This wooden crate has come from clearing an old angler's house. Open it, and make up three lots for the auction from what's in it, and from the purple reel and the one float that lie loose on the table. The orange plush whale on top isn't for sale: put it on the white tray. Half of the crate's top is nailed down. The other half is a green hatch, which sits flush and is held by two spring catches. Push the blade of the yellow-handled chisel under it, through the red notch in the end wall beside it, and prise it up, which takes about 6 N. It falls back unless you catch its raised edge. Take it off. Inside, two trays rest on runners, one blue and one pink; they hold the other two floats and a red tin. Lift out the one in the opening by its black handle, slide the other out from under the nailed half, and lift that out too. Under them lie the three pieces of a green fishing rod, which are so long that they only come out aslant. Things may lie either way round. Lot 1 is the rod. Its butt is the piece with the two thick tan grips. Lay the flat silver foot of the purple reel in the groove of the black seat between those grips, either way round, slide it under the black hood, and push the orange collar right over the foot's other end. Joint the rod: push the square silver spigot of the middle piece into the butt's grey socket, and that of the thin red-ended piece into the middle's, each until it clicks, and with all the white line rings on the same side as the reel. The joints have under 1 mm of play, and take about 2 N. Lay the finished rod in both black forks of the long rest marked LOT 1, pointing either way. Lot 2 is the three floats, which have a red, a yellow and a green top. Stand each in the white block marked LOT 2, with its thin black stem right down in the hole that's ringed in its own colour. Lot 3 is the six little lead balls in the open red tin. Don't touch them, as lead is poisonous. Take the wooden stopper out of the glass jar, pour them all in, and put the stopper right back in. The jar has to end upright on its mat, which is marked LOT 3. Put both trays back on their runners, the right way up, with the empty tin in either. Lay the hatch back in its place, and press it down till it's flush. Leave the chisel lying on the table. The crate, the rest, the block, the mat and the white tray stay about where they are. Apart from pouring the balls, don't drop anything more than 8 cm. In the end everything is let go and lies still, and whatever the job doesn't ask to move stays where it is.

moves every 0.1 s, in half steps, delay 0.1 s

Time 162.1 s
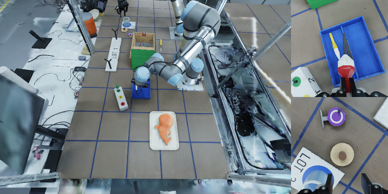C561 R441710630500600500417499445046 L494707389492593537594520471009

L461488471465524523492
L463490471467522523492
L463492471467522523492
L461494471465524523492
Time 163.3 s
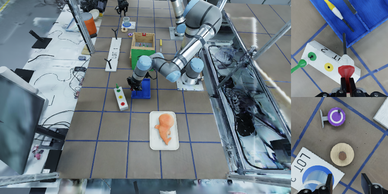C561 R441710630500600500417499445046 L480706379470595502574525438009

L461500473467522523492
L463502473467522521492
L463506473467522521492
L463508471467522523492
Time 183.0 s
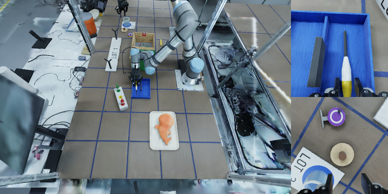C561 R441710630500600500417499445046 L486751418503587450400499493026

hold
L500500500500500500484
L500500500500500500485
L500500500500500500485
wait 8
L500460500
L500422500
L494376500
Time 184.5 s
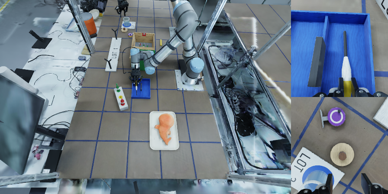C561 R441710630500600500417499445046 L487750418503587450400500493015

L486344500
L478336497502496506490
L472338493506492510490
L470366485513482522490
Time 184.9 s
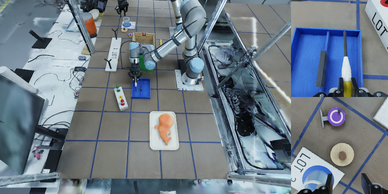C561 R441710630500600500417499445046 L485734418503587450400499493015

L467394475519472530490
L467424469523466535490
L467448467525462539490
L473466473521470531490
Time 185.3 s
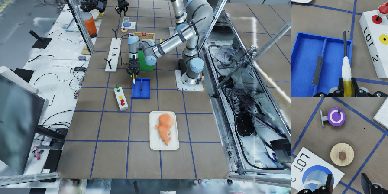C561 R441710630500600500417499445046 L481720416498590456402490483015

L473476471521468533490
L473482471521468535490
L473486467523464539490
L473490465525462541490
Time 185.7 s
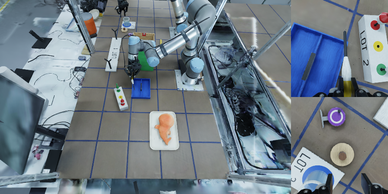C561 R441710630500600500417499445046 L478717412491593464408478468015

L471492463527460543490
L471492463527458543490
L471492463527458545490
L471492463527458545490
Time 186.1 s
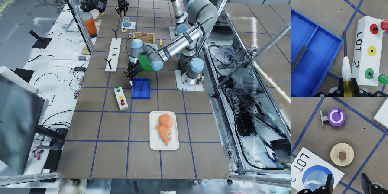C561 R441710630500600500417499445046 L475716408479594472419468451015

L471492463527458545490
L471492461529458545490
L471492461529458545490
L471492461529458545490
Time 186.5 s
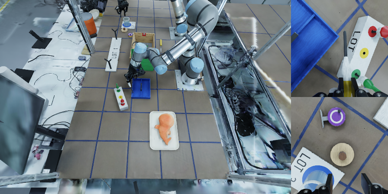C561 R441710630500600500417499445046 L471716404466592478436461434015

L471492461527458543490
L471492461527458543490
L473494461527458543490
L473494461529460543490
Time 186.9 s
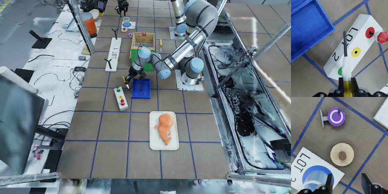C561 R441710630500600500417499445046 L467715399453586482457460419015

L473494461529460543490
L473494463529460545490
L473494463527460543490
L473494463527460541490
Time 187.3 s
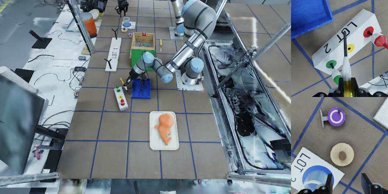C561 R441710630500600500417499445046 L464714395441579483479464409015

L479494471521468533490
L481496472521470531490
L483496474519472530490
L483496474519474528490
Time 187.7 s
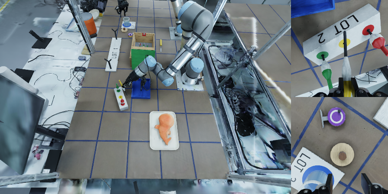C561 R441710630500600500417499445046 L461714391432571481497471404015

L483496474517474528490
L485496476517476526490
L485496478515478524490
L487496480513480522490
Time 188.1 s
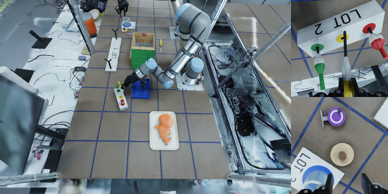C561 R441710630500600500417499445046 L459713388427564478511479403015

L490498484510484518490
L492498486510486516490
L492498486508486514490
L492498486508488514490
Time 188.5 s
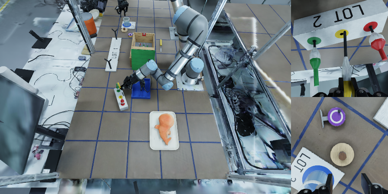C561 R441710630500600500417499445046 L458713386424560476519485403015

L492498488508488512490
L494498488506488512490
L494498488506490512490
L494498488506490510490
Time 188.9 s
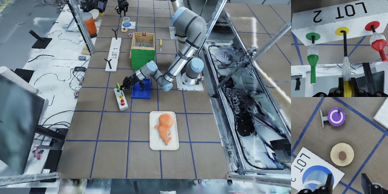C561 R441710630500600500417499445046 L457713385422557474525490404015

L494498490506492510490
L496498490504492508490
L496498490504492508490
L496498490504492508490
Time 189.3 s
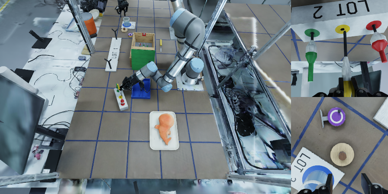C561 R441710630500600500417499445046 L456713384421554472528493404015

L496496490504492508490
L494496490504492508490
L494496490504492508490
L494498490504492508490
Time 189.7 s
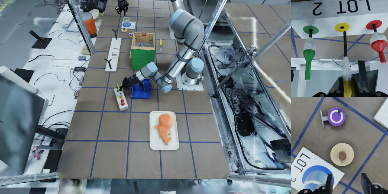C561 R441710630500600500417499445046 L456713383420552471532496405015

L494498492506492508490
L496498494504494508490
L496498496504496506490
L498498498
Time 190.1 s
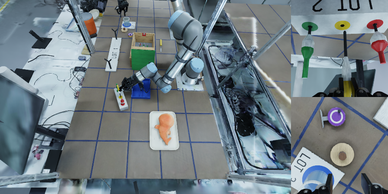C561 R441710630500600500417499445046 L455713382419550470535499406015

hold
hold
hold
hold
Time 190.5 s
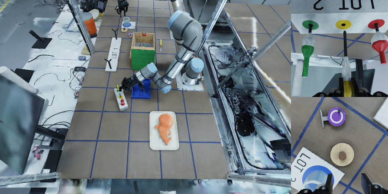C561 R441710630500600500417499445046 L455712382419550469535500406015

L500502498
hold
L500506500
L500506502
L500508502
L500508502
L500508502
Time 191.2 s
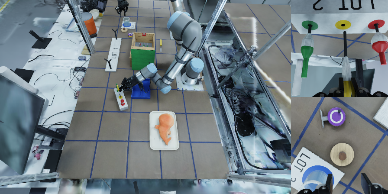C561 R441710630500600500417499445046 L455713382419549469535500406015

L500508504
L500508504
L500510504
L500510504
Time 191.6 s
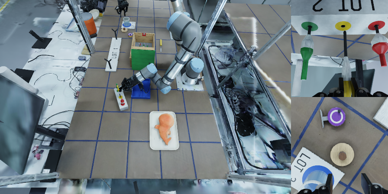C561 R441710630500600500417499445046 L455714382419549469535500407015

L502510504
L502510506
L502508506
L500508504
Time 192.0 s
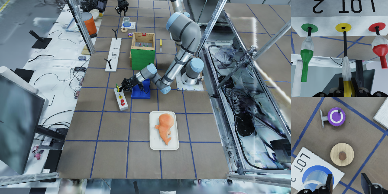C561 R441710630500600500417499445046 L455715382419549469535500406015

L500508504
L500508504
L500508504
L500508504
